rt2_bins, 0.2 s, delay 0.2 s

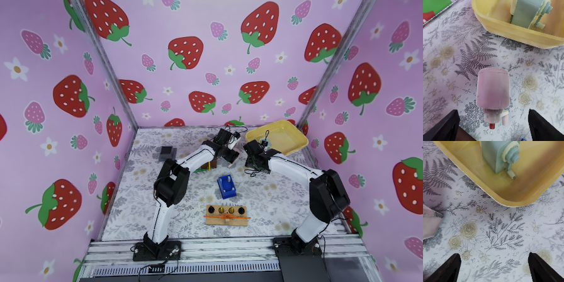R 368 -190 113, 49 -24 -84, -40 -91 2, 77. L 444 -48 120, 44 -47 -76, -74 -68 -1, 78. Camera -128 76 911, 64 -2 -77, -3 -100 0

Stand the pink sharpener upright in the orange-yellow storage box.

0 128 128 128 128 128 128 34 128 127 128 128 128 128 32
